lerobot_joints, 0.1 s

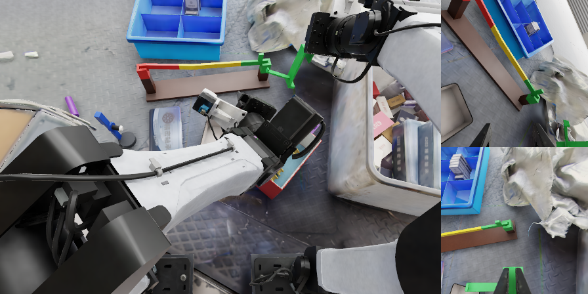R joints -8 93 72 -24 -12 1, 457 -194 294, 72 11 -69, 0 -99 -17, 8. L joints -50 97 50 -3 -53 -96, 347 -33 217, 86 23 -45, 50 -51 69, 40. Camera 56 4 659, 39 0 -92, -1 -100 0
{"right_j1.pos": -8.0, "right_j2.pos": 93.2, "right_j3.pos": 72.4, "right_j4.pos": -23.8, "right_j5.pos": -11.9, "right_j6.pos": 1.1, "right_grip.pos": 8, "left_j1.pos": -50.1, "left_j2.pos": 97.2, "left_j3.pos": 49.6, "left_j4.pos": -2.6, "left_j5.pos": -53.5, "left_j6.pos": -95.6, "left_grip.pos": 42}

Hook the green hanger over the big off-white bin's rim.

{"right_j1.pos": -10.8, "right_j2.pos": 90.9, "right_j3.pos": 70.7, "right_j4.pos": -17.6, "right_j5.pos": -8.0, "right_j6.pos": 0.6, "right_grip.pos": 0, "left_j1.pos": -48.3, "left_j2.pos": 94.3, "left_j3.pos": 50.9, "left_j4.pos": -10.3, "left_j5.pos": -50.7, "left_j6.pos": -89.4, "left_grip.pos": 42}
